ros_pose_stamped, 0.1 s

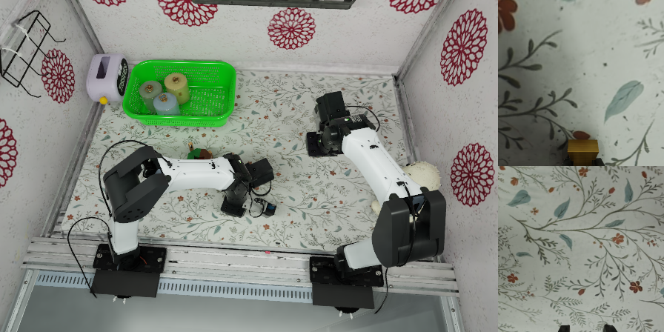R 319 -216 151, 38 7 -92, 16 -99 -1, 22. L 169 11 18, -1 1 -100, -97 25 1, 13. Camera -164 -44 912, 48 3 -88, 6 -100 0
right_pose: {position: {x: 0.3189, y: -0.2162, z: 0.1505}, orientation: {x: -0.978, y: -0.077, z: -0.195, w: 0.020}}
right_gripper: {position: 0.0217}
left_pose: {position: {x: 0.1695, y: 0.0106, z: 0.0176}, orientation: {x: 0.614, y: -0.789, z: -0.004, w: 0.000}}
left_gripper: {position: 0.0132}

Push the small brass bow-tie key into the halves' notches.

right_pose: {position: {x: 0.3187, y: -0.2162, z: 0.1505}, orientation: {x: -0.978, y: -0.077, z: -0.194, w: 0.020}}
left_pose: {position: {x: 0.1721, y: 0.0186, z: 0.0672}, orientation: {x: 0.620, y: -0.784, z: -0.010, w: -0.002}}
left_gripper: {position: 0.0000}
